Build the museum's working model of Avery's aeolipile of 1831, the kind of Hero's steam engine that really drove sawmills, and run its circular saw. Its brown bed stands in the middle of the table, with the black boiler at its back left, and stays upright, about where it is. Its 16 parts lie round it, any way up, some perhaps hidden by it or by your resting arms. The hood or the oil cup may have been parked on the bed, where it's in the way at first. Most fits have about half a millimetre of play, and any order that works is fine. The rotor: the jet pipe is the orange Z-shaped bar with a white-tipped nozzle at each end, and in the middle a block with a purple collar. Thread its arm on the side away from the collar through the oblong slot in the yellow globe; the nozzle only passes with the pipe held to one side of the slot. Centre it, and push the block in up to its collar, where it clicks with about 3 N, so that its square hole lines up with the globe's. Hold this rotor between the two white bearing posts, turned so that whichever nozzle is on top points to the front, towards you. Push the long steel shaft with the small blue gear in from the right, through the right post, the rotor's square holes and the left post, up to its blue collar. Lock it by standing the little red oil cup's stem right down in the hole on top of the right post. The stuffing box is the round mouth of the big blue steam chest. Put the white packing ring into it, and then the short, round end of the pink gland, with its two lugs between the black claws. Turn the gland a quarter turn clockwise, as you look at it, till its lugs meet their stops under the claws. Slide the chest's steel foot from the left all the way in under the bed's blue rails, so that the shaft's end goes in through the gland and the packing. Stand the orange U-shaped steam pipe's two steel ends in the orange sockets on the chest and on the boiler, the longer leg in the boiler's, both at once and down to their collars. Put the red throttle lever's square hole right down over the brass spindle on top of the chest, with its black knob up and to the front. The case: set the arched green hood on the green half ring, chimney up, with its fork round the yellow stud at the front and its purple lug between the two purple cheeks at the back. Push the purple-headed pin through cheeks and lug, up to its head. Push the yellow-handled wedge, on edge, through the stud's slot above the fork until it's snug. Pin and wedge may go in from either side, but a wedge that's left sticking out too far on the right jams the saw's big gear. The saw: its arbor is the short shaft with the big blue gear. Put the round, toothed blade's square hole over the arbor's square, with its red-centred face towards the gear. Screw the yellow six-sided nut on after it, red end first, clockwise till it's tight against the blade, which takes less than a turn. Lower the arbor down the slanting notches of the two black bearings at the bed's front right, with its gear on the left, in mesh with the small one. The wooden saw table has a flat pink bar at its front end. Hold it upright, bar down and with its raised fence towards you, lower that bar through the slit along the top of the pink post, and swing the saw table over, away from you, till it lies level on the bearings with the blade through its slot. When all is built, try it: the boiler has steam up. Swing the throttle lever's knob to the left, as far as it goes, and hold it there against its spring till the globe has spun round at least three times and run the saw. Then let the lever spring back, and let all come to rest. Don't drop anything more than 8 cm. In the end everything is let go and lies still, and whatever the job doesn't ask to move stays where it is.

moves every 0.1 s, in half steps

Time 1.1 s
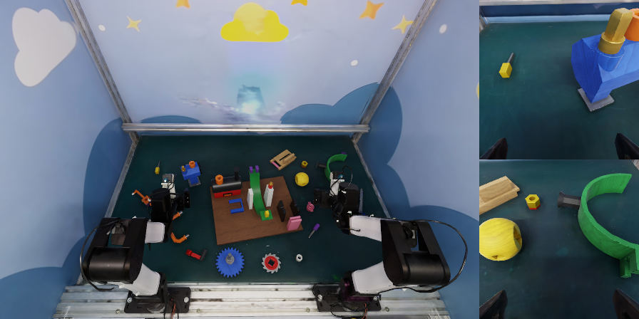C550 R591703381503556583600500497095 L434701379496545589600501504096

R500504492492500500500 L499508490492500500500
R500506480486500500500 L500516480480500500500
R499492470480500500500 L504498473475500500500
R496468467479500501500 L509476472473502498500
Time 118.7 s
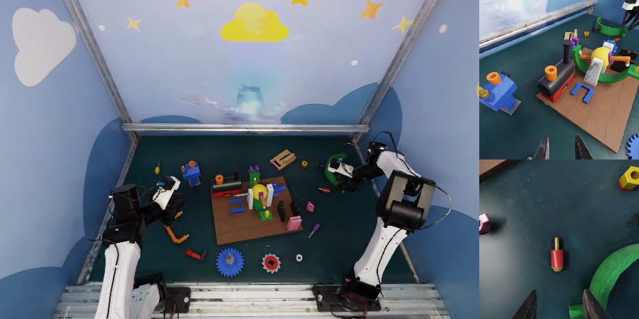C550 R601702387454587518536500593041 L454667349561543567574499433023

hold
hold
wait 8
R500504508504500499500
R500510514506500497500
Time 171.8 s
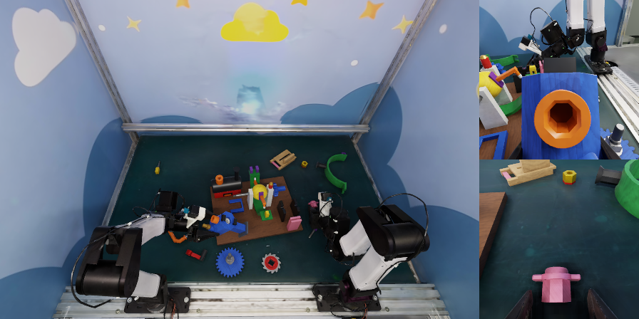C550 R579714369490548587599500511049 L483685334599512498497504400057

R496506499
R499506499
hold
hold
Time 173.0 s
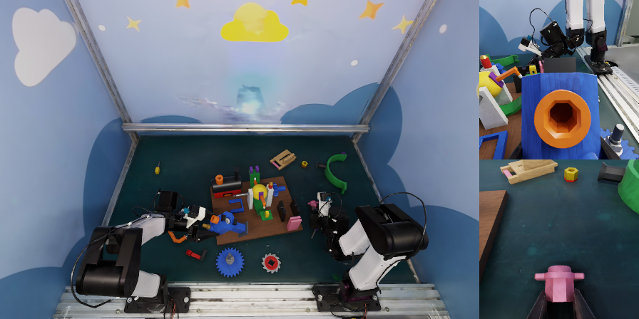C550 R578715369490549587599501511023 L483685334599512498497504400057

hold
hold
hold
hold
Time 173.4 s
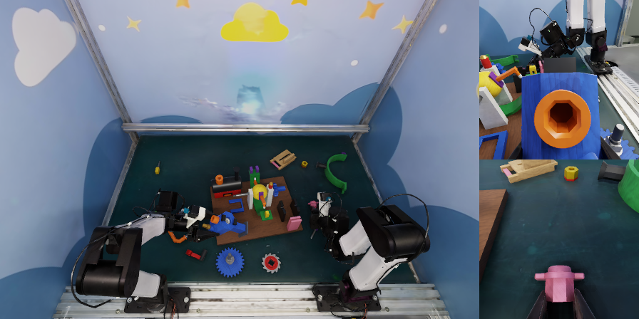C550 R578715368490550586599501511023 L483685334599512498497504400057

R503512489490500499490 L501500507508500503490
R504524476480500497490 L503500511518498504490
R504516470475500497490 L506498517532498507490
R504510468470500496490 L510498518544496510490
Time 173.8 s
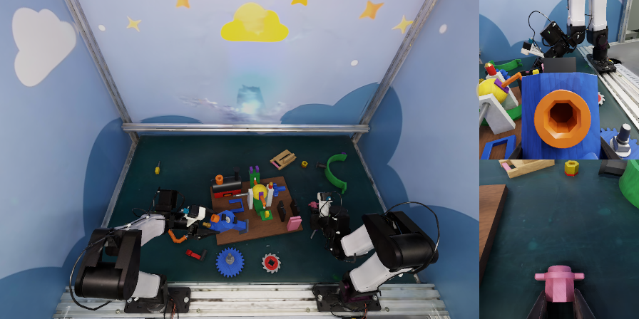C550 R579714367490554584599501511023 L484683335599511498497514401057

R502482476470498496490 L513502513547494513490
R499456487473498496490 L514506509549492516490
R492430497476496496490 L513508510545490514490
R487420496475494494490 L511510514542488514490
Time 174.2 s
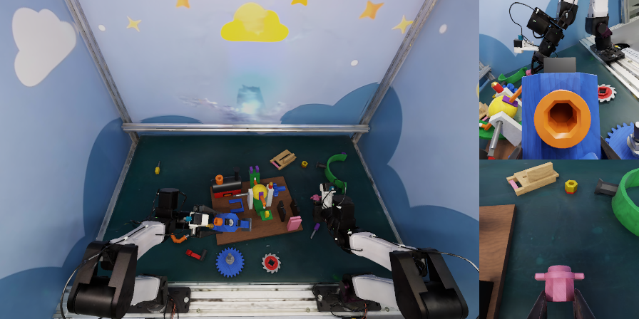C550 R578700369490556582599500512023 L486681335599514501495538408057

R476418481470490493490 L507514518534488512490
R469416469468486490490 L504514518527488510490
R449418454463480486490 L501514518517488509490
R437420444462474481490 L500514517511488509490
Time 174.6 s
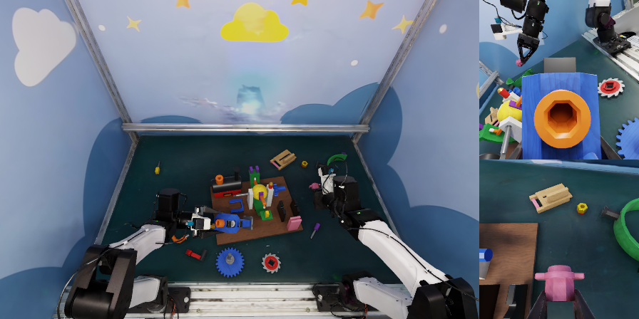C550 R570680369485563576598499521023 L487681335599515503495548412057

R414434433458466477490 L498514516507488507490
R406446427456462473490 L499516513504488507490
R396468423455456466490 L499518513503490509490
R393484420454454462490 L497514511501490507490
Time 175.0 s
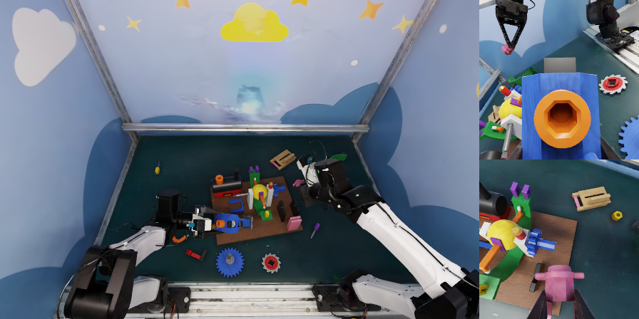C550 R550666360475575561589494544023 L487682336598517506496550413057

R396498412456452456490 L499508510501494504490
R399502409461452454490 L499506507
R406506399466450452490 L500504503
R412508393471450447490
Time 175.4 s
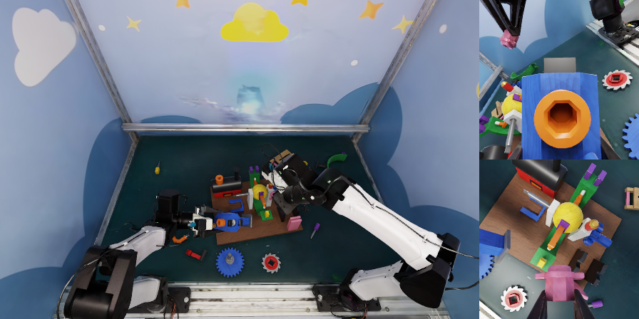C550 R528663346475589539570489570023 L487683337598519508498551414057

R416512392478450449490
R419514395482450450490
R420522416489456460490
R418526437495464472490
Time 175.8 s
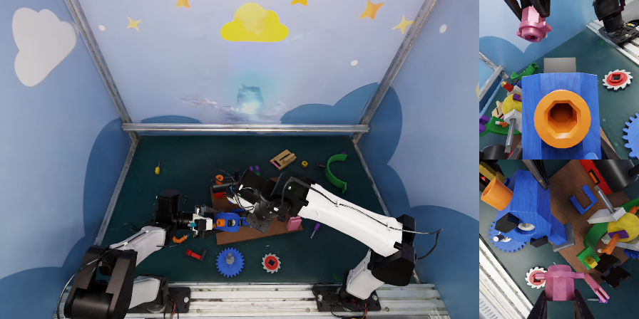C550 R510663330483595526546484587023 L487683337598519508498551414057

R441532466496476479490
R460534486497484483490
R482530501500492486490
R491524506500494489490
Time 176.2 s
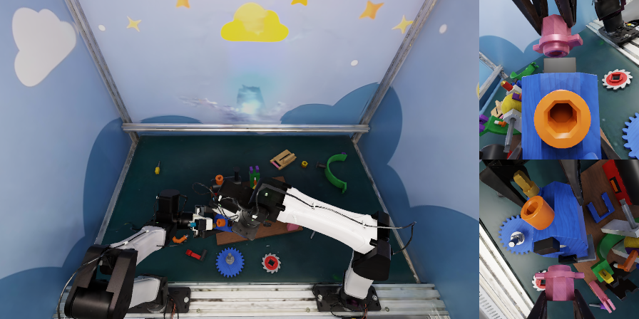C550 R503667327486596524538483591023 L487683337598519508498550414057

R496516504500496492490
R496512504501496493490
R497510503501496493490
R497512503500496492490
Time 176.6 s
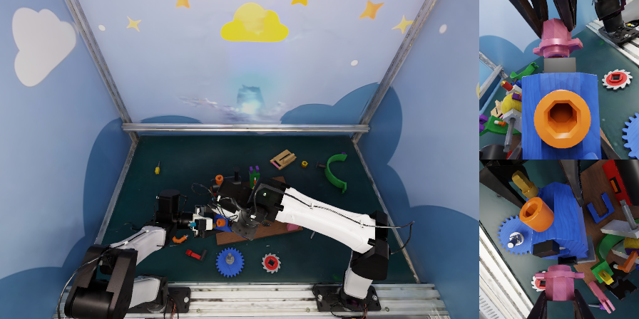C550 R502667327487596524538483591023 L487683337598519508498550414057

R497512503499496493490
R499512501499496493490
R503512500500496494490
R503508500
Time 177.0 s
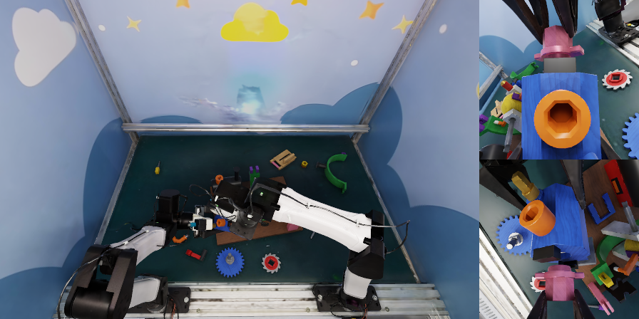C550 R502668328488596524537482591023 L487683337598519508498550414057

R503504500
R503504500
R501504499
R501504499
R501504499
R501504499
R501504499
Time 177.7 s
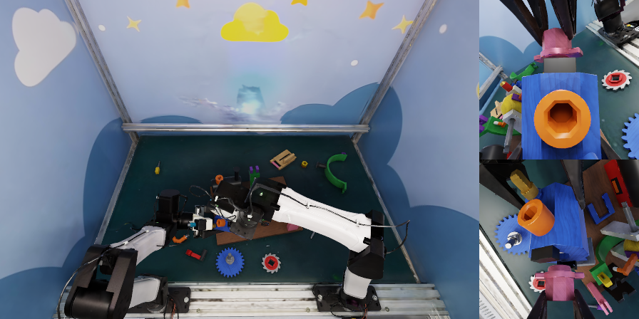C550 R502668328489596524536482592023 L487683337598519508498550414057

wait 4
R497500500
R493504501
R489506503
R490504504
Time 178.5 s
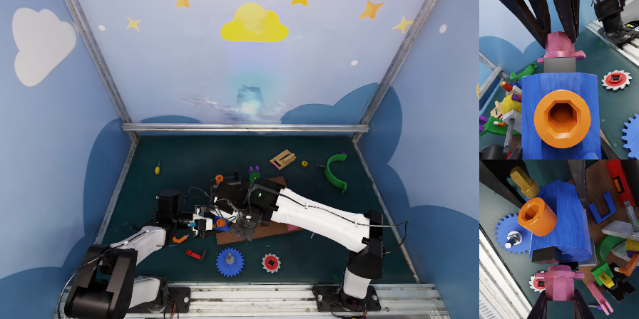C550 R502670328490597523535482592023 L487683337598519508497550414057

R491502503
R491496503
R491494503
R493494501
R493494504
R494494503
R494494503
R494494503
R494494503
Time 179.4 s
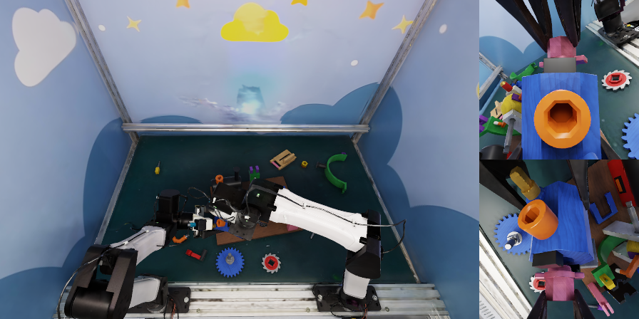C550 R501670328490597523535482592023 L487683337598519508497550414057

R494496503
hold
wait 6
R499502504
R497504506
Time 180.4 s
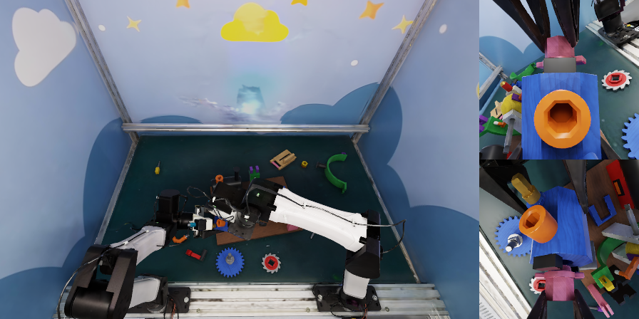C550 R501670328489597524535482592023 L487683337598519508497550414057

R494506508
R494506511
R493506513
R493506510
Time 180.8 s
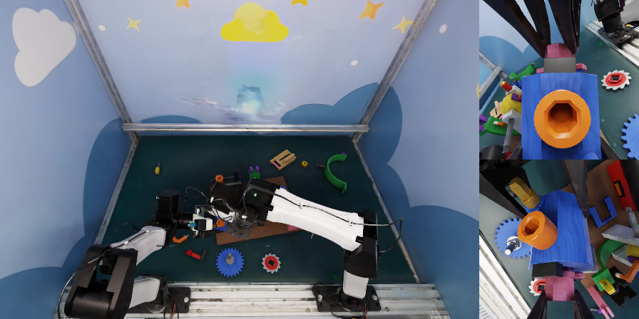C550 R500671328489597524535481592023 L487683337598519508497550413057

R491508508
R493508507
R496506507500500500490
R496504507
R496504507
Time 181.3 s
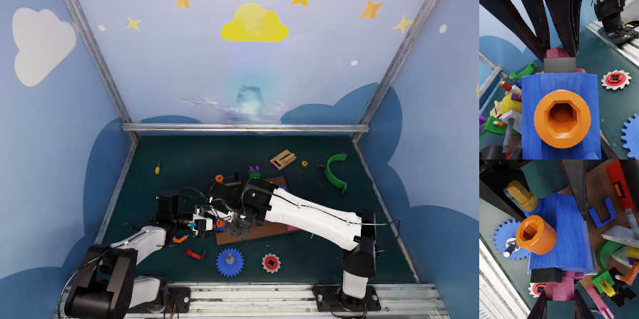C550 R499671329490597524536481592023 L487683337598519508498550413057

R496504507
R496504507
R496504507
R496504504
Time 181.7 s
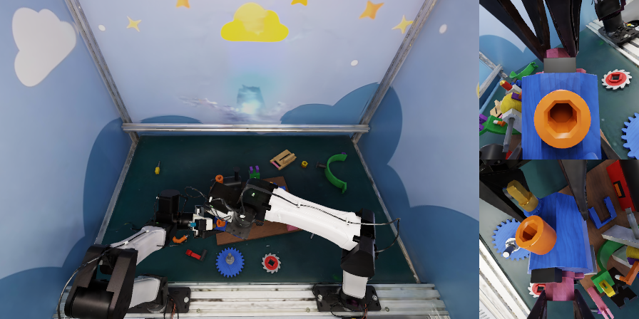C550 R499671329490597524536481591023 L487683337598519508498550413057

R496504504
R496502504 L500496497
R494502503 L500496497
R496502501 L500496497
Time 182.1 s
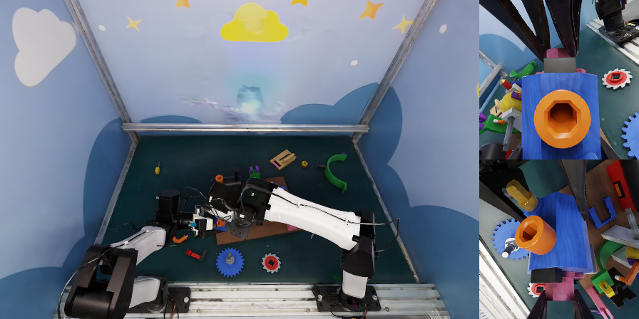C550 R499672329490597524535481592023 L487684337598519509498550413057

R496502501 L500496497
R500500500 L500494497
L500494497
L501496499
L501494499
R499500496496502501490 L501496499
R497502491490506504490 L501496499
R494502489483512508490 L501496499
R494502486476516513490 L501494499
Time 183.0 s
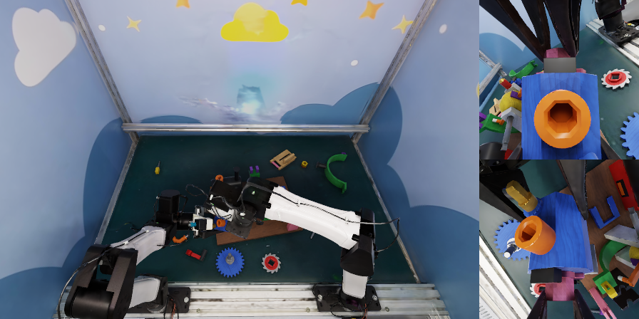C550 R499672329489597521537485592023 L487684337598520509498549413057

R492500486472524517490 L500494500
R490498484467528518490 L500494500
R489498486467530521490 L500494500
R489496486467530521490 L500492500
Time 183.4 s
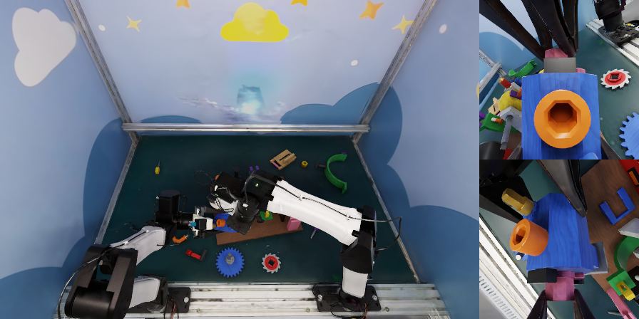C550 R499672329483598509549500587023 L487684337598520509498548412057

R487496484467530521490 L501492501
R487494484467530521490 L503494500
R486494486467530521490 L503494500
R486494489469532522490 L503494500
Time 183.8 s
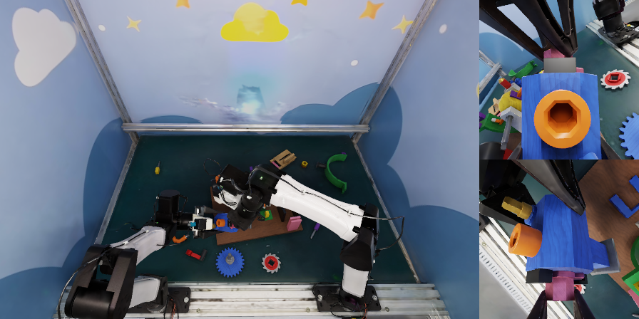C550 R499672329477597498558515580023 L487684337598519508498548412057

R500500500500500500490 L501494501
R500500500500500500490 L501494501
L501494501
hold
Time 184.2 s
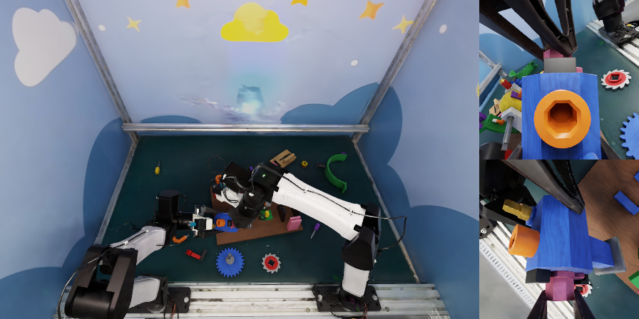C550 R499672329475597496560519578023 L487684337598519508498549413057

L503496500
R496500496499500501490
R493498493494504503490
R490498490487508507490
R487496490482514513490
R487496490476518515490
R486496489473522518490
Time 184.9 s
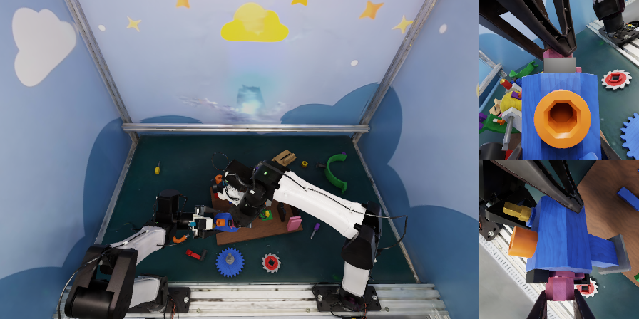C550 R499671329471595491564526572024 L487684337598519509498549413057

R485496490472524520490
R485496490472526520490
R486496491470526518490
R487496493472526520490
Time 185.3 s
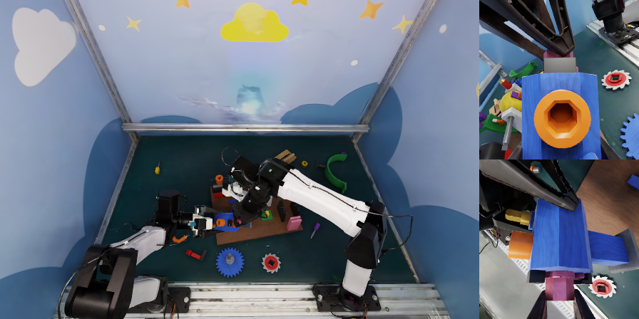C550 R499671329463591483570539560024 L487684337598519509498548413057

R487496493473526518490
R489496494473526518490
R489496494472526517490
R490496496472526517490
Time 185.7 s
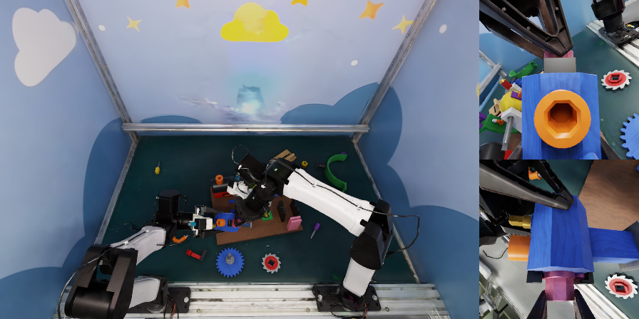C550 R499671329454586477573551545024 L487684337598519509498548412057

R490496496473526515490
R493496496473526515490
R493498496473526515490
R496498496473528513490
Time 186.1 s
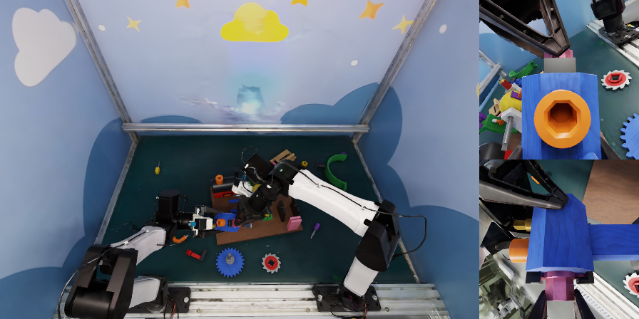C550 R499671329446580473574560531024 L487684337598519508498548412057

R496498496474526511490
R500500500500500500490 L499496501
R500500500500500500490 L497494506508498500490
L496492507508498500490
